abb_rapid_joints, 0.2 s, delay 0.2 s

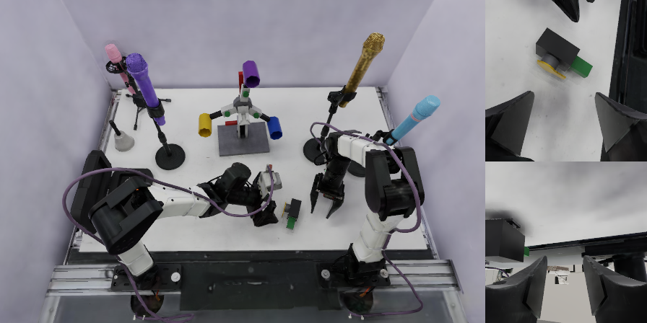R joints 7 107 64 -70 -12 27, 187 -228 57, -40 16 -90, -38 -93 0, 46. L joints -53 97 44 19 30 1, 186 -71 84, 5 -87 -49, -95 -19 25, 79. Camera -157 12 948, 51 1 -86, -1 -100 -1
T_ROB_R: MoveAbsJ [6.9,106.9,63.8,-70.3,-12.4,27.4], vmax, fine, tool0;
T_ROB_R: g_MoveTo 46.0;
T_ROB_L: MoveAbsJ [-52.6,96.9,43.8,19.1,29.5,1.0], vmax, fine, tool0;
T_ROB_L: g_MoveTo 78.8;

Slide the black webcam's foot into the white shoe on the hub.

T_ROB_R: MoveAbsJ [7.0,107.3,64.0,-70.2,-12.3,27.6], vmax, fine, tool0;
T_ROB_R: g_MoveTo 45.7;
T_ROB_L: MoveAbsJ [-46.1,110.8,45.0,45.8,55.5,11.2], vmax, fine, tool0;
T_ROB_L: g_MoveTo 79.6;
